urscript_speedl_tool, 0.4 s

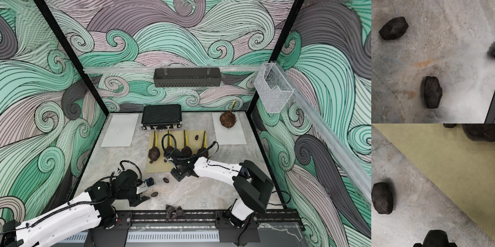R -55 801 343, -33 90 28, 66 1 75, 19. L -205 799 234, 50 83 22, 38 2 -92, 58. Camera 880, -1 76 65, 100 1 0

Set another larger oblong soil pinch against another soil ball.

speedl(in_tool([0.064, 0.046, 0.031, -0.11, 0.06, 0.23]), a=5) # right
rq_move(216) # right
speedl(in_tool([-0.001, 0.001, 0.001, 0.00, 0.00, 0.00]), a=5) # left
rq_move(92) # left
